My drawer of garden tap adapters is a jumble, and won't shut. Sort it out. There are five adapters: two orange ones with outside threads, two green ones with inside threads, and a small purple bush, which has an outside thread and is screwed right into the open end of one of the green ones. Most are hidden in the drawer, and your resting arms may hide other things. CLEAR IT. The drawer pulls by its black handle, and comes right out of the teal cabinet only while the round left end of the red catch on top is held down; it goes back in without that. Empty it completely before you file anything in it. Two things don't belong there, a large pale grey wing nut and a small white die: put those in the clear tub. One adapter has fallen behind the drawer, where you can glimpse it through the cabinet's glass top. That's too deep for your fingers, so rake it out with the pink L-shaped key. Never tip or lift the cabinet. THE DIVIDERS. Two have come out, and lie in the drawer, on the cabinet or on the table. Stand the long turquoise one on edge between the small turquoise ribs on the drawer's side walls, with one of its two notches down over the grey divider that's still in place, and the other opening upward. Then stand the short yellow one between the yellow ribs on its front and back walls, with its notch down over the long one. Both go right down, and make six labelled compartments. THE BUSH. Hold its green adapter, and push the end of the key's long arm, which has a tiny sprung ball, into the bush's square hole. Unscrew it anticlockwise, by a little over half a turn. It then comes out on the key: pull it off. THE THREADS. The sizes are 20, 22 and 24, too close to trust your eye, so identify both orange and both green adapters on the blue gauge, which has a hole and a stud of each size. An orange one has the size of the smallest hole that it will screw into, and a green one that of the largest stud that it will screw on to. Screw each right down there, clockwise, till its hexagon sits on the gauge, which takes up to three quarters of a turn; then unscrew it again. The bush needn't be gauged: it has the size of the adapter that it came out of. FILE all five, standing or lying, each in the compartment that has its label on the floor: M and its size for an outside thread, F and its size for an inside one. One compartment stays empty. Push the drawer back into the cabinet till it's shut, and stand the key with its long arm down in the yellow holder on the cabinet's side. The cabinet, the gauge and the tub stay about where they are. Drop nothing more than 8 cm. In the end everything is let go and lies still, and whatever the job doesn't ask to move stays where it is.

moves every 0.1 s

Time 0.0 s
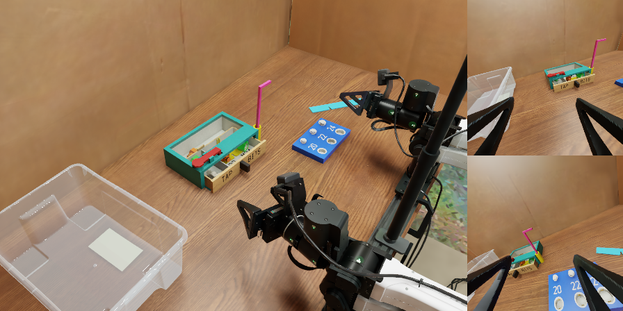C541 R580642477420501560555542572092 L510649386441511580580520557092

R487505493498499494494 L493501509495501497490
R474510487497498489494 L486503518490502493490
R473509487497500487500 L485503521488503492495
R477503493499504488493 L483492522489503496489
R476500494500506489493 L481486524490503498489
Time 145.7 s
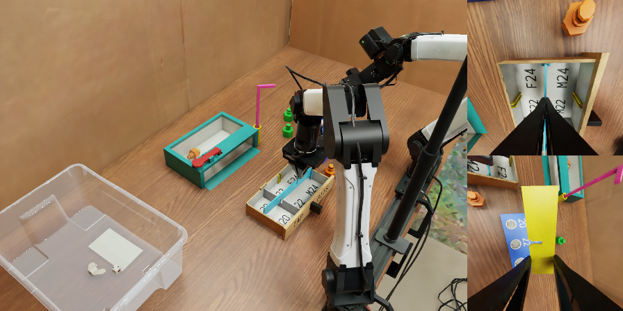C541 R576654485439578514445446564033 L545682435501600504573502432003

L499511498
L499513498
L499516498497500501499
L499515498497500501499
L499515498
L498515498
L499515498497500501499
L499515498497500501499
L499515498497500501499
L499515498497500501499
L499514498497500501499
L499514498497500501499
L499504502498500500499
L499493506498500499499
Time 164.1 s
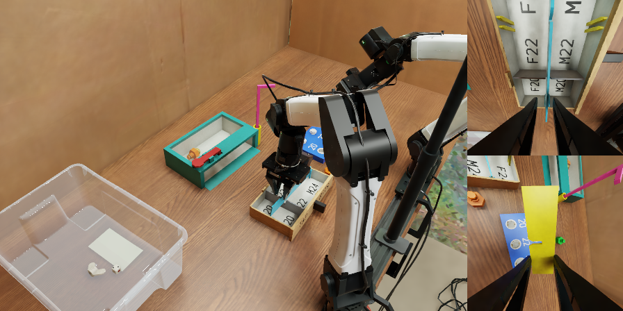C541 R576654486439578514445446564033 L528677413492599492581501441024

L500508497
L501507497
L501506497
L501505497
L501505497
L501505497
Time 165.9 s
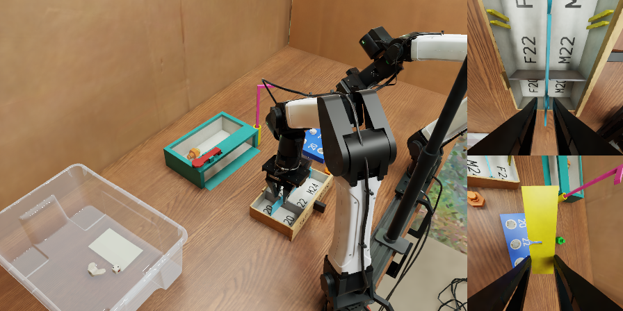C541 R576654486439578514445446564033 L528679412492599491581501441024

L500500500501500500476
L500500500501500500476
L500499500500501500494
hold
hold
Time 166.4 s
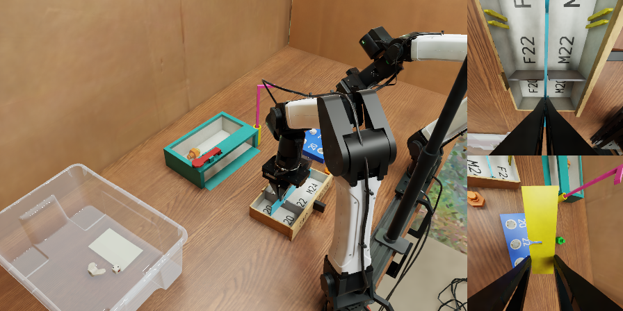C541 R576654486439578514445446564033 L528679412492599491580501440003

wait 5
L500501501503500499499
L499502501504499498499
L499505500506499496499
L498508500506499495499
L498512500506499495499
L498515501505498495499
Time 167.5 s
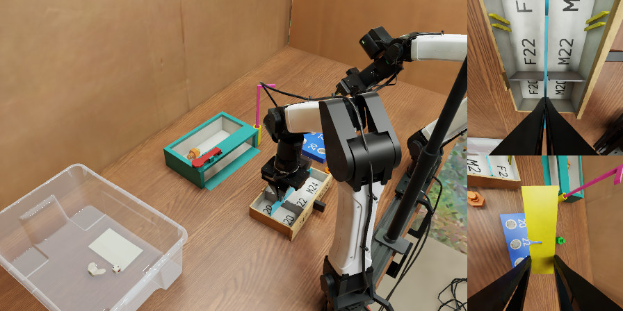C541 R576654486439578514445446564033 L528679412495600498580503440003

L498518500503498496499
L498521498501499497499
L498523497
L498525497
L500500500500500500499
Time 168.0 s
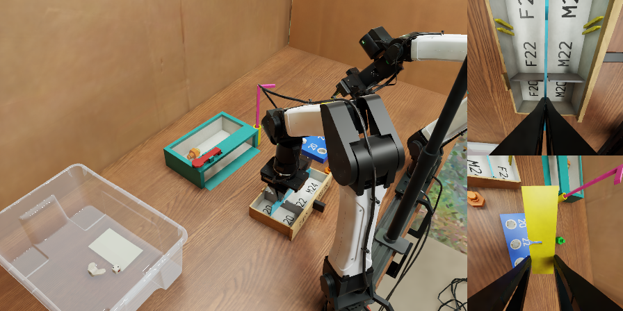C541 R576654486439578514445446564033 L528679412497600502580504441003

hold
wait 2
L499501501500500500519
L499501501500500500519
L499501501500500500512
hold
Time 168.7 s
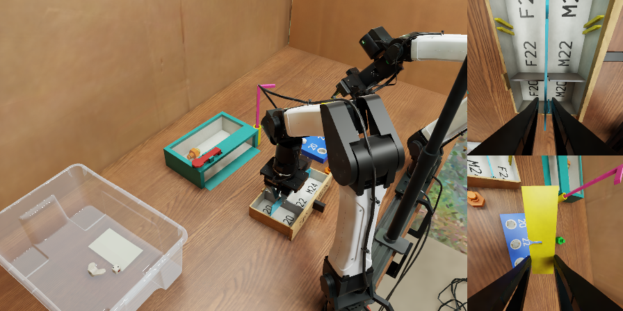C541 R576654486439578514445446564033 L528679412497600502580504441020

hold
hold
L499490505501500500523
L498481508501500500523
L498478508501500500532
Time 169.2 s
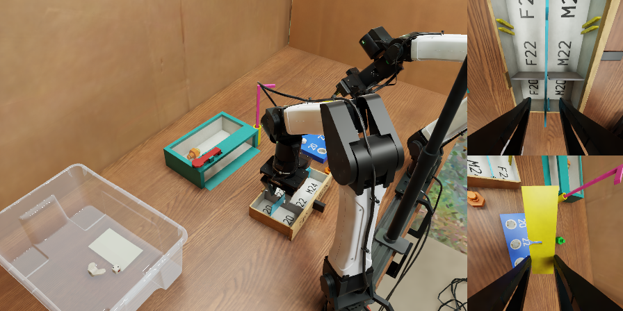C541 R576654486439578514445446564033 L528678412497600501580503440043

L500481506502499500522
L504492495501499500519
L507498490500499500509
L508499487
L509500487500499499510
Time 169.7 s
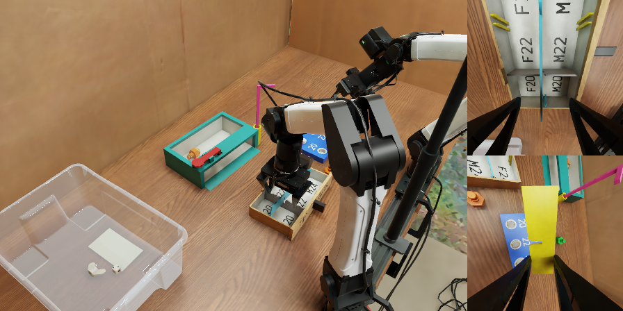C541 R576654486439578514445446564033 L529677410498600499580501440073

L508498489501498499510
L508498491501498500505
L507496495
L507496495502498500509
L507497495502498500509
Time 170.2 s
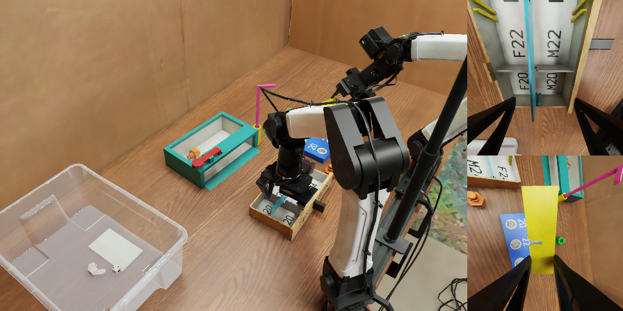C541 R576654486439578514445446564033 L530679407499600497581499441089

L508498493502498499505
L508498493
L508496495
L507495498
L506495501
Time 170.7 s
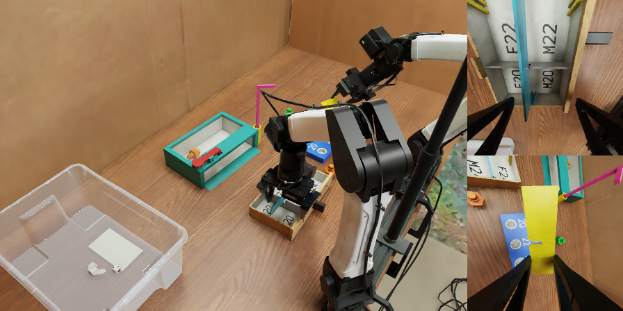C541 R576654486439578514445446564033 L531679404499600496581499442091

L506495501
L506495500
L506495500
L506496501
L505498501
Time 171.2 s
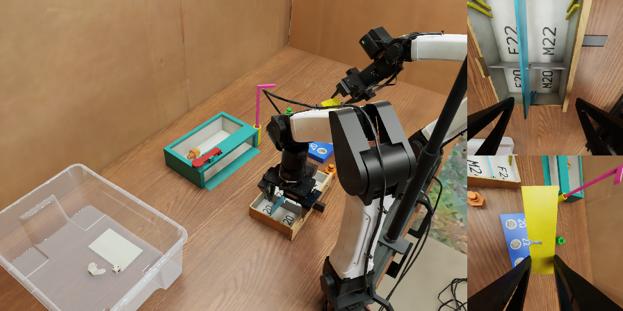C541 R576654486439578514445446564033 L531678404498600498582500443091

L503499500
L502500500
hold
hold
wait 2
L500503500
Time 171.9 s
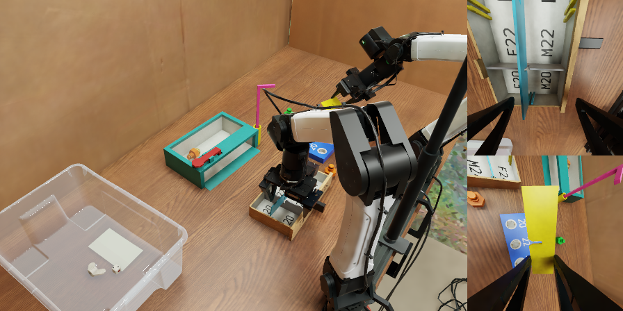C541 R576654486439578514445446564033 L532678404499600499582500443091

L500506499
L500508498
L500508498498501500500
L500508499
L500510499
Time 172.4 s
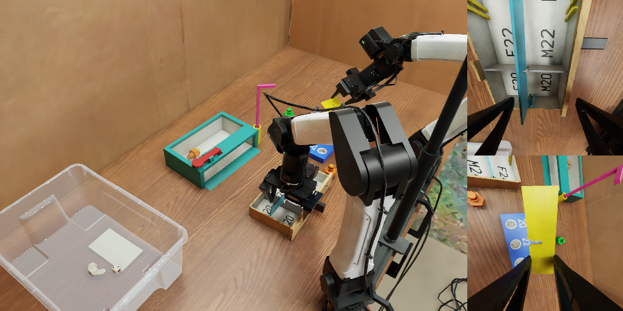C541 R576654486439578514445446564033 L532680405499600500582501443091

L500511498
L501512497
L500513497497501500500
L500512497497501499500
L500510496496501499500
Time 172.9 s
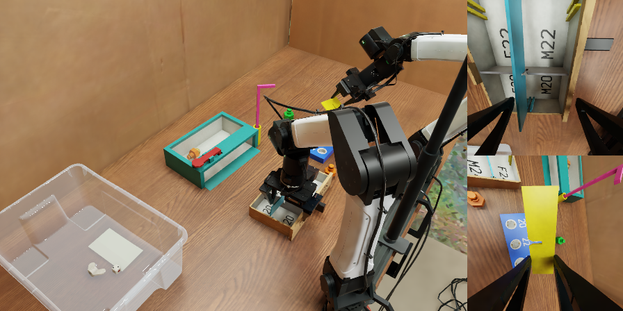C541 R576654486439578514445446564033 L532682405499600501582501443091

L500508497497501499500
L500508497497501500500
L500507497497501500500
L500507497497501499500
L499506498
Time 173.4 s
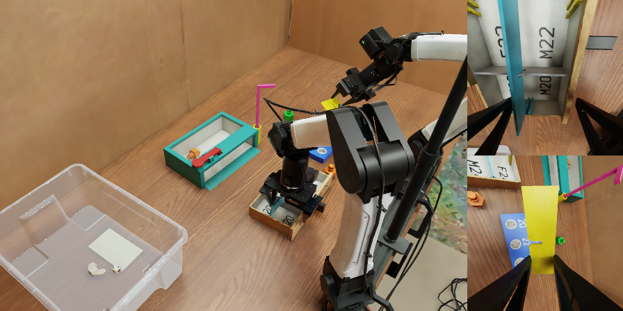C541 R576654486439578514445446564033 L532683404499600499582500442091

L499504499
hold
hold
hold
L499500500500500500477
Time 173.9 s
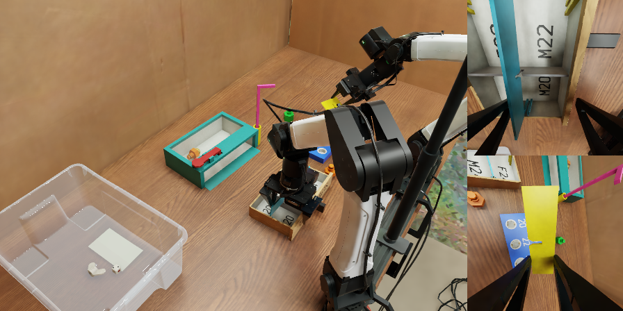C541 R576654486439578514445446564033 L533684404500600498581499442086

L499500500500500500477
L500499500500499500488
hold
hold
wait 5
L499499500500500501515
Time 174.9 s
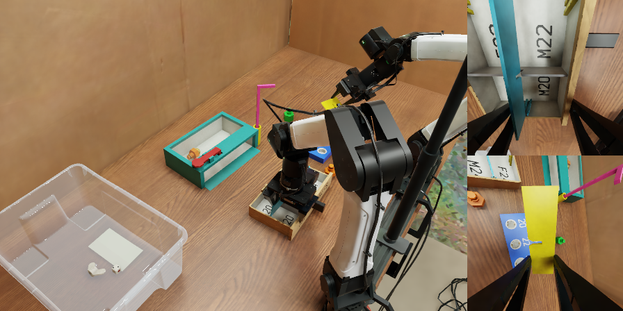C541 R576654486439578514445446564033 L533684404500600498581499441073

L499500500500500501515
L499500500500500501508
hold
hold
hold
L494492507499500501489
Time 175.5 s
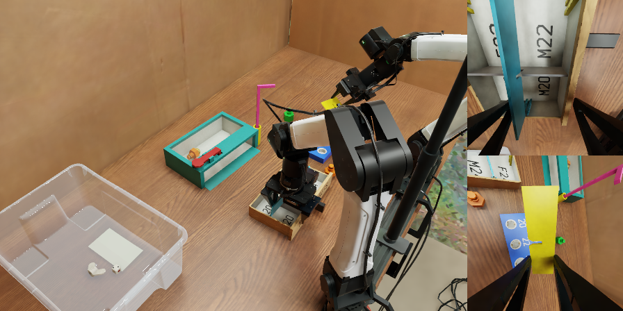C541 R576654486439578514445446564033 L533684404500600498581499442084

L489484515498500501489
L486479520498500502483
L485480521500500503488
L485483516499500503481
L485486512498500502486
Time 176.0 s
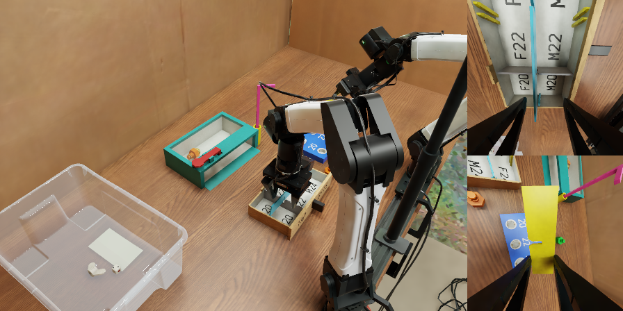C541 R576654486439578514445446564033 L530678409499600494581498442055

L489494508499501502469
L492500506501501502476
L495504503501501501489
L496504502
L497503500
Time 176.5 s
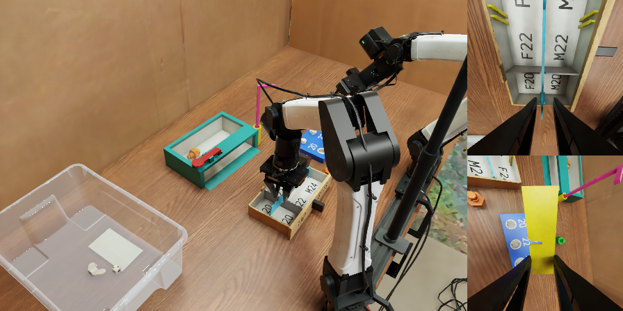C541 R576654486439578514445446564033 L528677411497600493582499443025

L497503499
L497503499
L497503499
L497503499
L498503499
L499502499
hold
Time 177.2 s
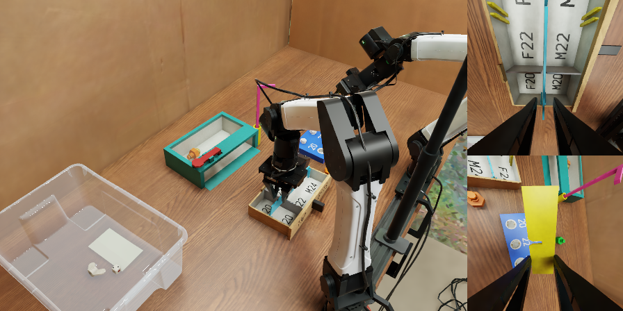C541 R576654486439578514445446564033 L527677411497600493582498442025

hold
hold
L499504499
L498506499
L499506499
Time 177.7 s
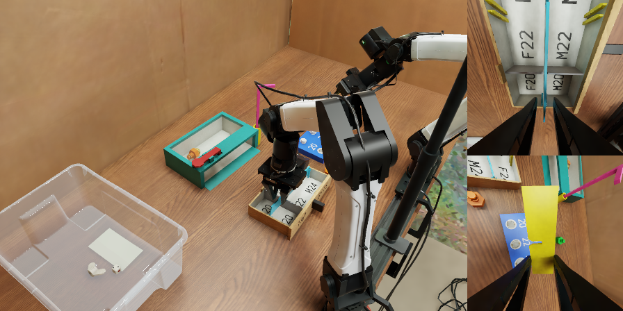C541 R576654486439578514445446564033 L527679410497600493581498442025

L500503499
hold
hold
hold
L500500500500500500476
L500500500500500500476
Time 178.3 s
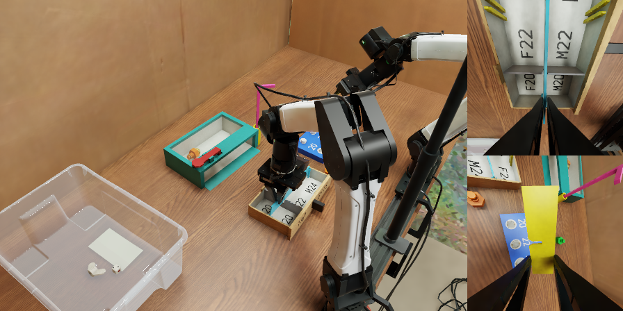C541 R576654486439578514445446564033 L527679410497600493581498442007

L500500500500500500494
hold
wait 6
L500500500502500499499
L500501501504500498499
L500504500506500497499
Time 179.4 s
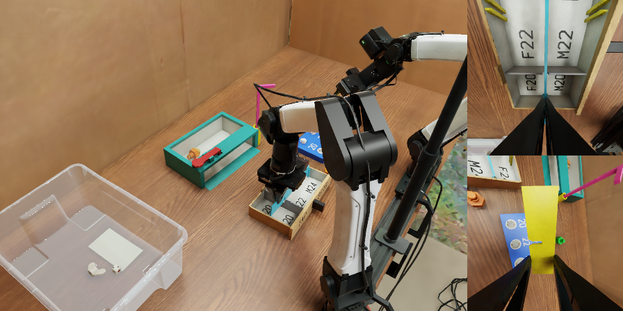C541 R576654486439578514445446564033 L526679410497600494581499442003

L500507500507500496499
L501506500508501496499
L501503500508501496499
L502501501509501496499
L502499502510501496499
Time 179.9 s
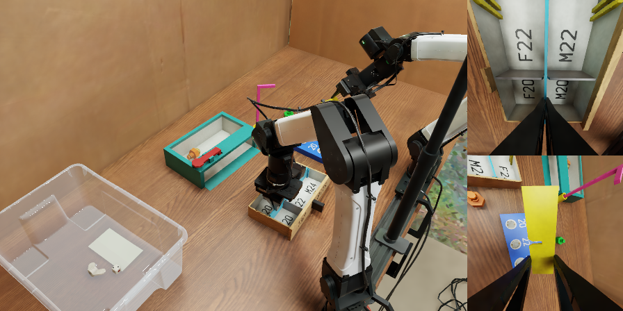C541 R576654486439578514445446564033 L526685409502600502582499443003

L502500502508502497499
L503500503506502498499
L503499503505502499499
L503502503504501499499
L503505503503501499499
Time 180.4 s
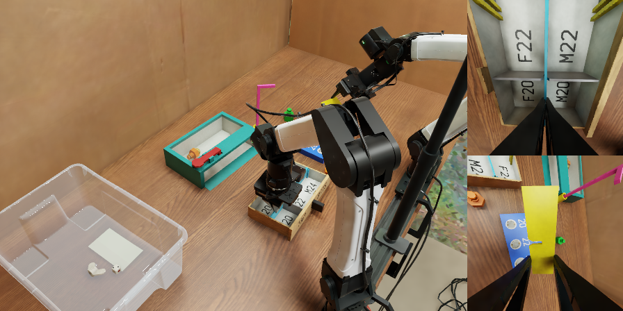C541 R576654486439578514445446564033 L526686409503600506582501443003

L503505502
L503508502
L503511502501501499499
L503514502
L503517502499501499499
